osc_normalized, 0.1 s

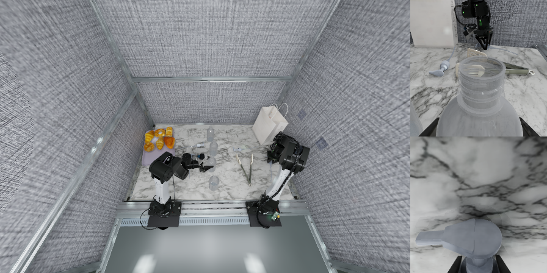R 317 -469 16, -17 4 -98, -25 -97 0, 29. L 271 10 115, 17 -98 -10, -98 -17 0, 65. Camera -120 56 905, 62 -1 -79, -1 -100 0

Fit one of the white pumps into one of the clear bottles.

[0.005, 0.001, 0.063, 0.002, 0.003, 0.000, 0.56, 0.000, 0.000, 0.013, -0.007, -0.010, 0.004, -0.20]
